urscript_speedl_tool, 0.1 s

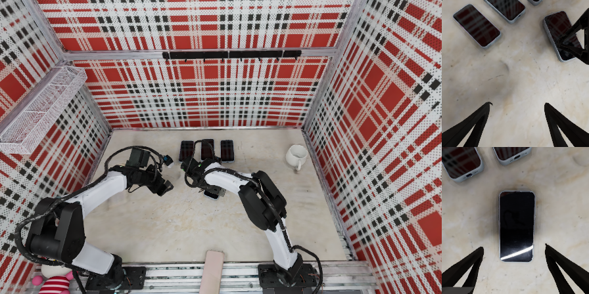R -40 828 464, 15 92 37, 93 0 -37, 96. L -245 792 463, 38 84 37, 72 -2 -70, 86. Camera 881, 0 77 64, 100 0 0

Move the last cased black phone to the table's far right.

speedl(in_tool([0.000, 0.000, 0.000, 0.05, -0.03, 0.02]), a=5) # right
rq_move(0) # right
speedl(in_tool([-0.002, -0.002, -0.001, 0.00, -0.02, -0.04]), a=5) # left
rq_move(25) # left
